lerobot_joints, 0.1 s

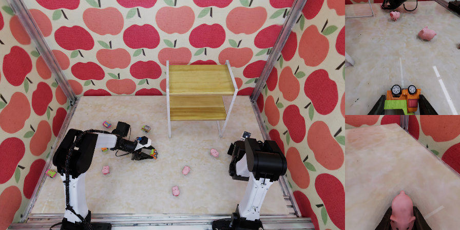R joints -9 114 25 62 16 8, 392 -410 16, 81 -40 -44, -44 -90 0, 28. L joints -15 122 64 -12 62 68, 342 58 29, -8 -90 -44, -100 9 -2, 46. Camera -110 -40 890, 63 -1 -78, -2 -100 0
{"right_j1.pos": -8.6, "right_j2.pos": 113.6, "right_j3.pos": 25.0, "right_j4.pos": 61.8, "right_j5.pos": 15.7, "right_j6.pos": 8.2, "right_grip.pos": 30, "left_j1.pos": -14.7, "left_j2.pos": 121.9, "left_j3.pos": 64.1, "left_j4.pos": -11.9, "left_j5.pos": 62.1, "left_j6.pos": 68.5, "left_grip.pos": 50}

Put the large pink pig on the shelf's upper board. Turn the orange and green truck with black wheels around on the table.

{"right_j1.pos": -8.7, "right_j2.pos": 114.1, "right_j3.pos": 25.0, "right_j4.pos": 61.7, "right_j5.pos": 15.4, "right_j6.pos": 8.5, "right_grip.pos": 20, "left_j1.pos": -15.3, "left_j2.pos": 124.2, "left_j3.pos": 64.9, "left_j4.pos": -12.4, "left_j5.pos": 61.7, "left_j6.pos": 68.4, "left_grip.pos": 39}
